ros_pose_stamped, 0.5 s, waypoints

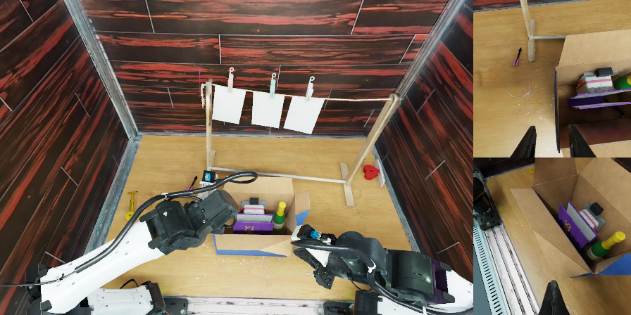R 105 -96 257, 39 66 -64, 86 -50 0, 0. L 213 133 272, 66 -7 -75, -11 -99 -1, 35. Camera -101 53 893, 63 2 -78, 3 -100 0
right_pose: {position: {x: 0.1050, y: -0.0962, z: 0.2569}, orientation: {x: -0.786, y: -0.451, z: -0.368, w: 0.211}}
right_gripper: {position: 0.0000}
left_pose: {position: {x: 0.2128, y: 0.1331, z: 0.2716}, orientation: {x: 0.932, y: -0.055, z: 0.357, w: 0.015}}
left_gripper: {position: 0.0350}

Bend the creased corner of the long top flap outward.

right_pose: {position: {x: 0.1194, y: -0.0789, z: 0.2094}, orientation: {x: -0.787, y: -0.452, z: -0.364, w: 0.207}}
left_pose: {position: {x: 0.2344, y: 0.1218, z: 0.2463}, orientation: {x: 0.932, y: -0.056, z: 0.357, w: 0.018}}
left_gripper: {position: 0.0347}
